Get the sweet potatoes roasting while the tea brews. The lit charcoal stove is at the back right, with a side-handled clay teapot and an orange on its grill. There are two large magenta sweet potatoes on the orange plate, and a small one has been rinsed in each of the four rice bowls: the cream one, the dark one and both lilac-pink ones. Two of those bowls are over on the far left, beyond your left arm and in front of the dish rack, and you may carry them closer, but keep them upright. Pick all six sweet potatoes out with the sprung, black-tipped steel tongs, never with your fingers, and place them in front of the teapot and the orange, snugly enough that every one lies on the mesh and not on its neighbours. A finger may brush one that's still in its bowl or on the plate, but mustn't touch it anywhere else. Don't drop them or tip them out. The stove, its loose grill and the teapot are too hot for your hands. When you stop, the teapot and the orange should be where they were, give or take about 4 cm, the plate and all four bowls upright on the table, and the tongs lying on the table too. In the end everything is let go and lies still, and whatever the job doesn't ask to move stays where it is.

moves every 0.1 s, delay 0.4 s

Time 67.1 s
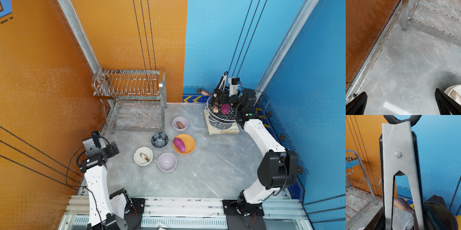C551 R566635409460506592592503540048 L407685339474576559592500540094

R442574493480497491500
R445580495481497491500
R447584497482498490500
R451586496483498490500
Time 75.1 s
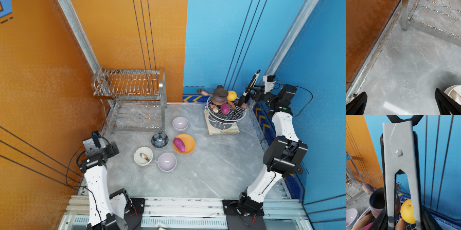C551 R610639414448509585585509551041 L407685339474576559592500540094

R500488496
R500489496
R500490496
R499491496
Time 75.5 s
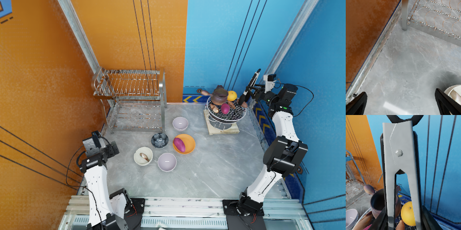C551 R610638414447508585585507552041 L407685339474576559592500540094

R499492497
R499493497
R499496498
hold
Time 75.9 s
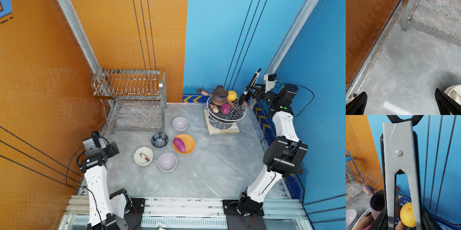C551 R610637413448507585585506552041 L407685339474576559592500540094

R500502501
R501503501
R500503501
R500503501
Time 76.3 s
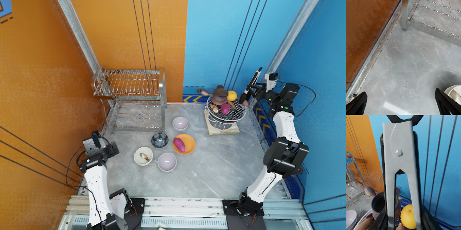C551 R610634412448506585585504552041 L407685339474576559592500540094

R501503501
R500503501
R501503501
R501503501
R500503501
R502514502
R504526502499499500490
R504534502
R504538502
R502532502
